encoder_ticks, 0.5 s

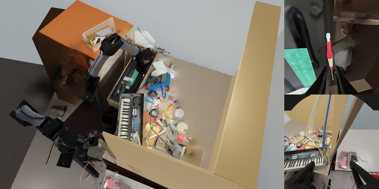R joints -21 51 65 -48 -17 -12, 275 -276 407, 85 0 -53, 0 -100 0, 92. L joints 38 129 80 -34 8 -40, 346 474 35, 18 -3 -98, 96 -22 18, 22. Camera 504 -511 1355, -9 51 -86, 99 17 0
1813,2625,2792,1500,1859,1914,92,2479,3512,2962,1667,2143,1595,22

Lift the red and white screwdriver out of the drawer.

1813,2625,2792,1500,1859,1914,92,2477,3529,2965,1682,2134,1565,23
